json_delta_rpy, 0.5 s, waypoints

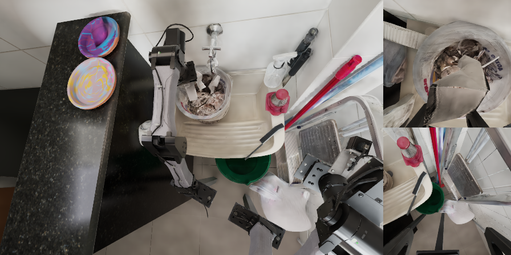R 269 -192 511, 47 -1 -88, 1 -100 1, 92. L 391 328 418, 18 15 -97, 61 -79 -1, 44. Camera 156 3 1080, 10 31 -95, 46 -86 -23

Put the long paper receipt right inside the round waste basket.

{"right": {"position": {"x": -0.1, "y": 0.0, "z": 0.1}}, "left": {"position": {"x": 16.3, "y": 2.8, "z": -67.2}, "rotation": {"roll": 2.8, "pitch": -5.1, "yaw": -6.9}, "grip": 0.44}}
